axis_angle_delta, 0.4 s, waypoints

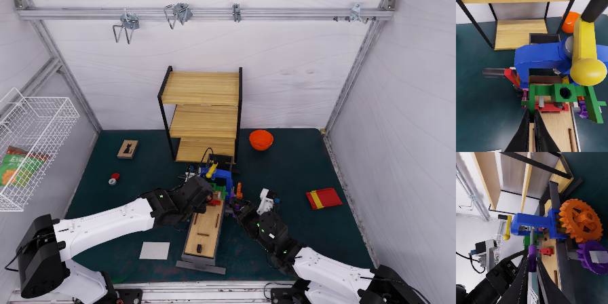R 255 -90 170, 80 58 -16, -2 -24 -97, 13. L 288 37 163, 70 -13 -70, -16 -99 2, 8. Camera -139 -67 873, 66 0 -75, -1 -100 0

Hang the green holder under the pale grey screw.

right gripper: 0.0
left position: 1.1 0.0 -1.4; rotation: 0.98 -0.15 -0.13 1.0; gripper: 0.0
